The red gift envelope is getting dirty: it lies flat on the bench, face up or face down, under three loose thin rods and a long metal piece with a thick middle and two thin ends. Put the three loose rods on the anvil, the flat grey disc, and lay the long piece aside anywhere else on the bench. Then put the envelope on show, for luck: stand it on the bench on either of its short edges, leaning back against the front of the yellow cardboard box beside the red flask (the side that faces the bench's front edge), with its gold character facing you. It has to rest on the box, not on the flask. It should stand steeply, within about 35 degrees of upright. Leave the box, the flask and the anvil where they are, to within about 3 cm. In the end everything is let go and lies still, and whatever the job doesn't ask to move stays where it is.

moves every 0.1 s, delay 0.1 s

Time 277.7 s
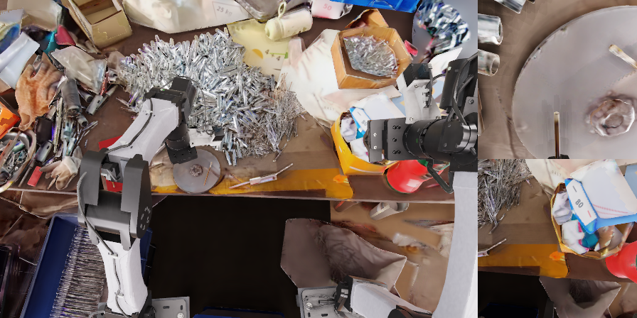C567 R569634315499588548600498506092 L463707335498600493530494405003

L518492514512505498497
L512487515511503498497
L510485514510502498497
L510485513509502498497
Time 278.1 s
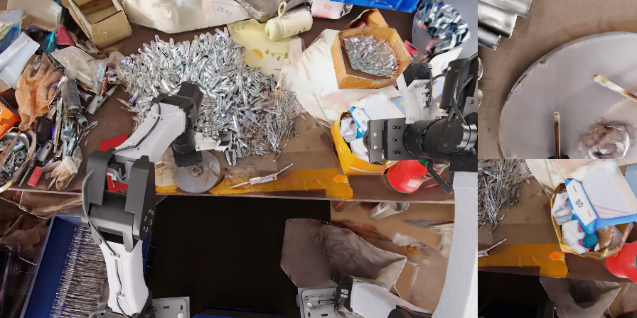C567 R569634315499588548600498506092 L465709335497600495528496404003

L510485513509502498497
L510485513509502498497
L510485513509502498497
L509485512509502498497
L507485509507502498497
L502485504505501499497
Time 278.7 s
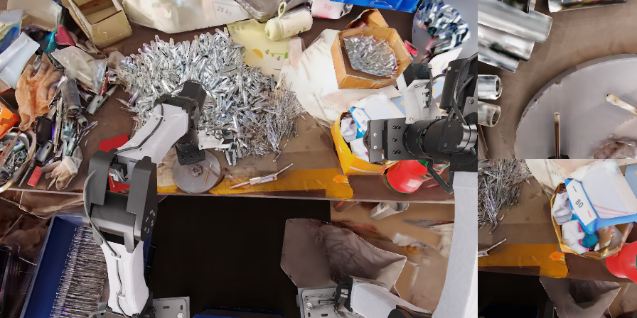C567 R569634315499588548600498506092 L467709338499600501526501403003

L500487502
L499491500
L499497498
L498501497
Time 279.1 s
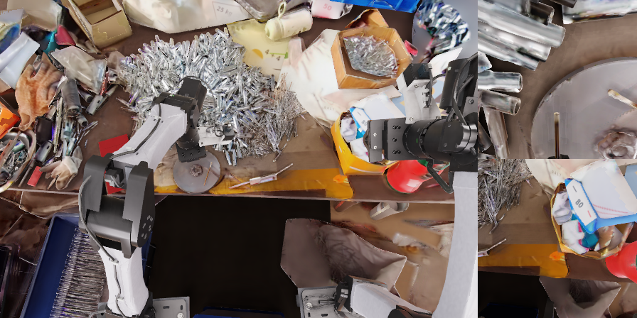C567 R569634315499588548600498506092 L468705339500600505526505404003

L498502497
L499502497
L499502497
L498502497
L499502498
L499501498
L499501498
L499501498
L499501498
L499506496497500500497
L499512494495500501497
L499515493495500501497
L500518493494500501497
L499520493493500501497
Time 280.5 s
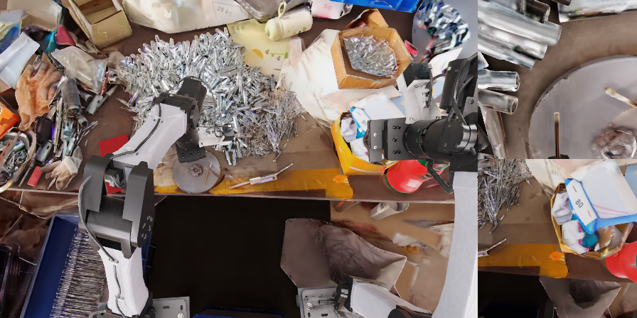C567 R569634315499588548600498506092 L468705338500600504526504403003

L499522492493500501497
L499521493493500501497
L499517494495500501497
L499515495495500501514
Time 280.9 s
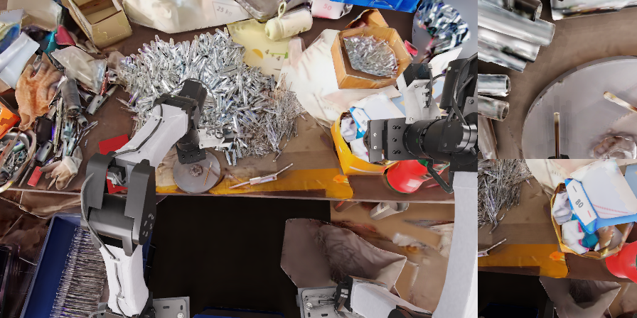C567 R569634315499588548600498506092 L467707338499600502526502403003

L499514495495500501508
L499514495495500501505
L500514495495500501500
L500512496496499500500
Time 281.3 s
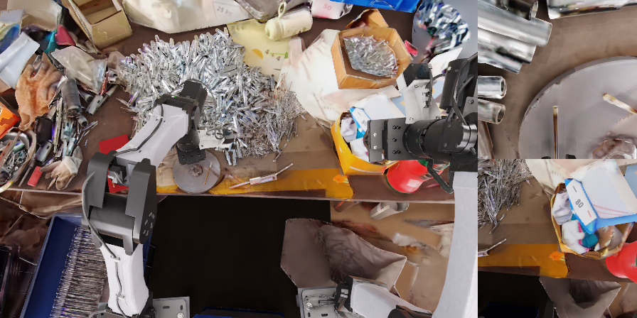C567 R569634315499588548600498506092 L467709337499600500526500403011

L500506498
L500505498
L501493501502500499500
L502480505506500498500
L503467507509500498500
L503454509513500497500
L485450505513495497508
L467448500512491497508
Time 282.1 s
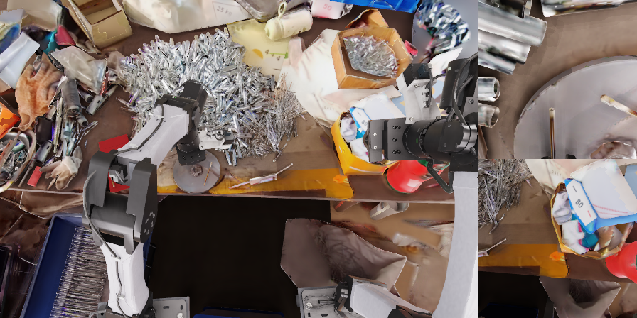C567 R569634315499588548600498506092 L467706338499600503526503403014

L458459495509477496505
L455471493506464496500
L462480491505456495500
L467482492506452495500
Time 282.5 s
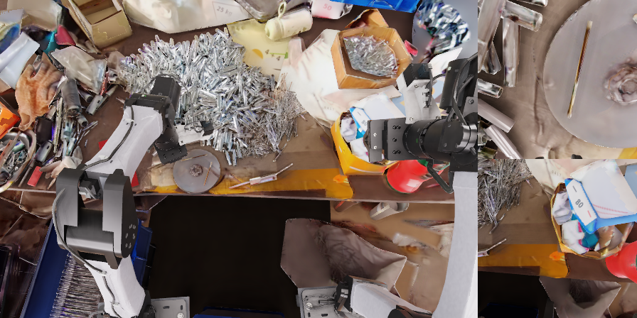C567 R569634315499588548600498506092 L453700335499600504551504414018

L467480494507449495500
L465478497509446496500
L464478499510445496500
L464479499510445497500
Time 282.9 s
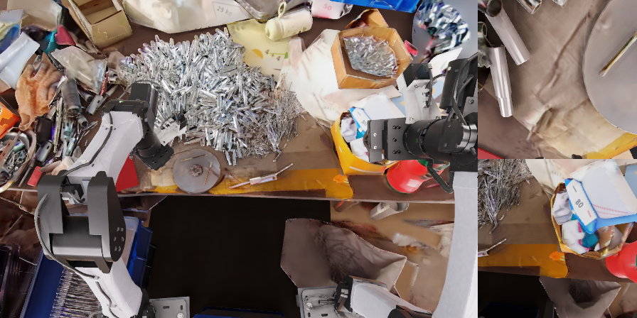C567 R569634315499588548600498506092 L443701330499600501585501448018

L464479501510445498500
L464480502510445498500
L463481501510445499500
L463483499510445499500
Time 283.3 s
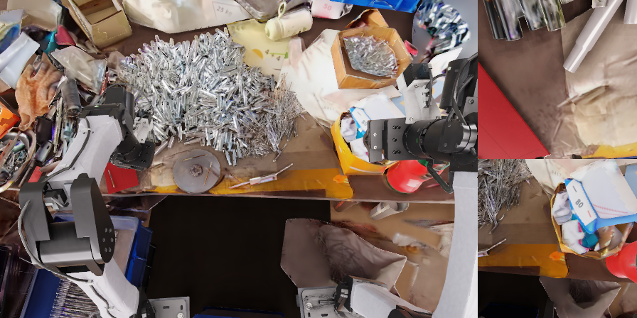C567 R569634315499588548600498506092 L433701327500600500600500491018

L461486499510452500500
L460488500510460500500
L459492502511473502500
L460496504512484503500
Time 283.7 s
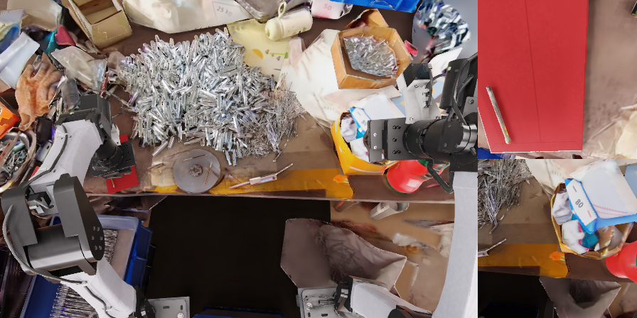C567 R569634315499588548600498506092 L421703322501600498592500538018

L468497507511492503500
L474496510511496503500
L483492514511499504500
L489492514510500503500
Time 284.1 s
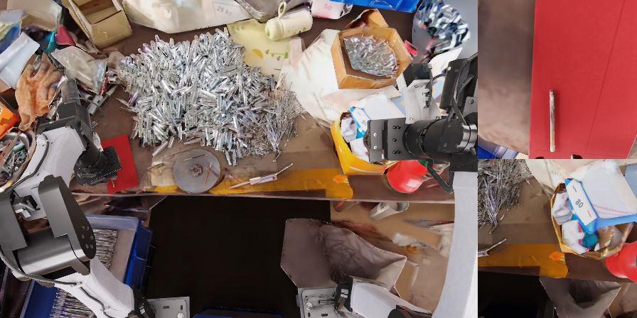C567 R569634315499588548600498506092 L414705320500600500589500545018

L492492513509501503500
L493492512509500503500
L493491512509500503500
L493491512509500503500
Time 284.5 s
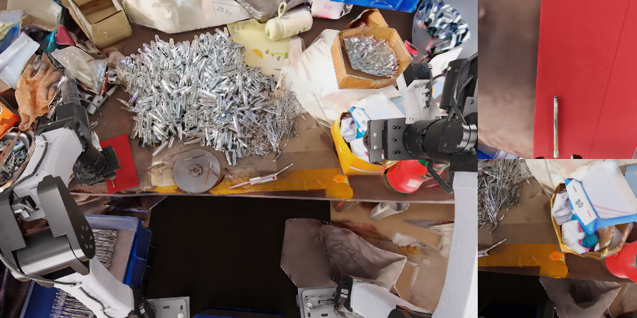C567 R569634315499588548600498506092 L413705320500600501589500545018

L493490512508500503500
L494489510507500502500
L497489507505500502500
L499491504504500501500
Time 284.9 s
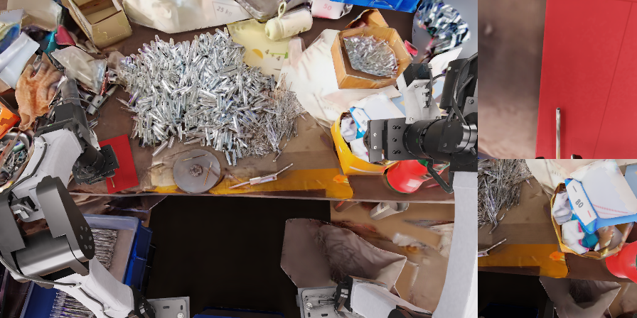C567 R569634315499588548600498506092 L412704323498600506589499545018

L500495502
hold
L501502499
L501502499
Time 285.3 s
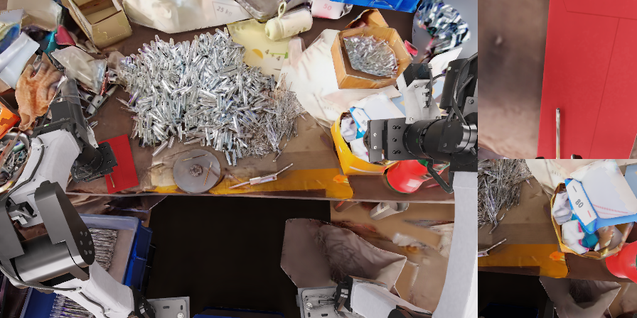C567 R569634315499588548600498506092 L412703324498600508589498545018

L501502499
L501502499
L501502499
L501502499
L501502499
L501502499
L501502498
L502511496496500499500
L502520494493500498500
L503527493491500497500
L504533491489500496500
L503531491490500496500
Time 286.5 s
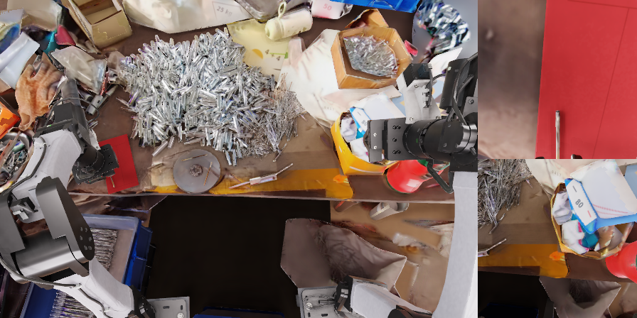C567 R569634315499588548600498506092 L412707323499600504589499545018

L502526493492500497500
L502517496495500498500
L501514497496500499500
L501514497496500499500
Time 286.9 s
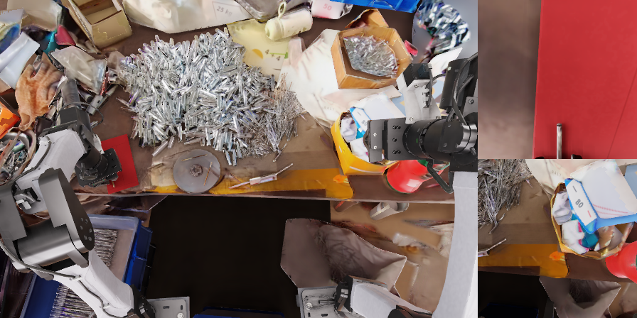C567 R569634315499588548600498506092 L413711321501600500589499545018

L501514497496500499500
L501514497496500498500
L501514497496500499500
L501514497496500499481
L501514497496500499481
L500514495495500499494
L499514495495500500500
